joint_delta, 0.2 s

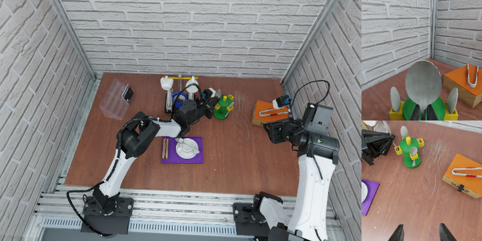R joints -17 54 69 -64 -24 -25, 250 -309 294, 68 21 -70, 29 -96 -1, 40. L joints -42 133 82 51 7 1, 461 -141 169, 66 -75 0, -75 -66 0, 9. Camera -150 -5 932, 54 3 -84, 4 -100 -1

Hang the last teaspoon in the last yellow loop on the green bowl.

R500500500500500500501 L500527499527503499491
